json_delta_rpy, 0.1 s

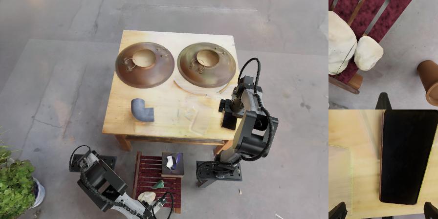R 270 -354 554, 10 5 -99, -22 -97 -7, 92. L -201 38 376, 1 0 -100, -79 -61 -1, 0. Camera -193 -42 1437, 47 2 -88, 5 -100 1

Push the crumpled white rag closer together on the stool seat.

{"right": {"position": {"x": 4.7, "y": -6.5, "z": -8.4}, "rotation": {"roll": -0.9, "pitch": 1.4, "yaw": -0.9}, "grip": 1.00}, "left": {"position": {"x": -0.7, "y": 0.5, "z": 0.3}, "rotation": {"roll": -0.2, "pitch": -0.1, "yaw": -0.2}}}
